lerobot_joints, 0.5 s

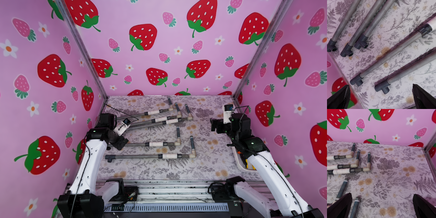R joints 14 51 53 -32 7 4, 309 -256 266, 87 8 -49, 8 -100 -1, 92. L joints 2 62 61 -62 -1 42, 251 315 180, 41 2 -91, -58 -77 -28, 93. Camera -133 45 894, 64 1 -77, -1 -100 -2
{"right_j1.pos": 13.7, "right_j2.pos": 51.1, "right_j3.pos": 52.6, "right_j4.pos": -32.0, "right_j5.pos": 7.3, "right_j6.pos": 3.8, "right_grip.pos": 98, "left_j1.pos": 2.0, "left_j2.pos": 62.3, "left_j3.pos": 60.7, "left_j4.pos": -62.3, "left_j5.pos": -0.6, "left_j6.pos": 41.6, "left_grip.pos": 99}

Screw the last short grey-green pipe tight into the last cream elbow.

{"right_j1.pos": 13.5, "right_j2.pos": 51.1, "right_j3.pos": 52.6, "right_j4.pos": -32.0, "right_j5.pos": 7.7, "right_j6.pos": 3.9, "right_grip.pos": 100, "left_j1.pos": 2.1, "left_j2.pos": 62.3, "left_j3.pos": 61.4, "left_j4.pos": -62.6, "left_j5.pos": -0.4, "left_j6.pos": 41.8, "left_grip.pos": 100}
